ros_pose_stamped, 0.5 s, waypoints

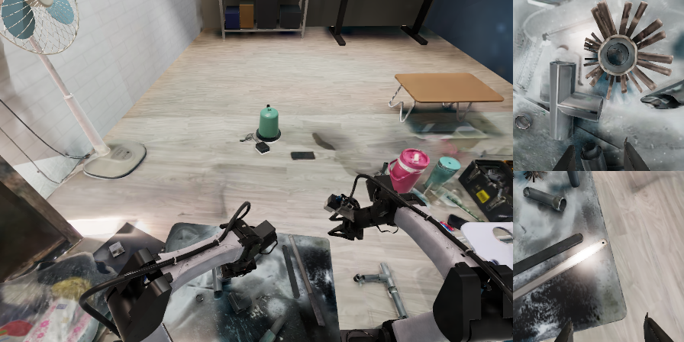R 313 -199 152, 23 62 -75, 94 -34 0, 49. L 210 123 80, 13 22 -97, 30 -94 -17, 33. Camera -84 55 848, 68 -2 -73, -3 -100 0
right_pose: {position: {x: 0.3127, y: -0.1994, z: 0.1524}, orientation: {x: -0.766, y: -0.536, z: -0.291, w: 0.204}}
right_gripper: {position: 0.0491}
left_pose: {position: {x: 0.2101, y: 0.1232, z: 0.0799}, orientation: {x: -0.981, y: -0.147, z: -0.083, w: 0.101}}
left_gripper: {position: 0.0326}

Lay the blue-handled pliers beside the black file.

right_pose: {position: {x: 0.3127, y: -0.1994, z: 0.1525}, orientation: {x: -0.766, y: -0.536, z: -0.291, w: 0.203}}
right_gripper: {position: 0.0496}
left_pose: {position: {x: 0.2561, y: 0.3174, z: 0.0903}, orientation: {x: -0.988, y: -0.156, z: -0.001, w: 0.022}}
left_gripper: {position: 0.0332}
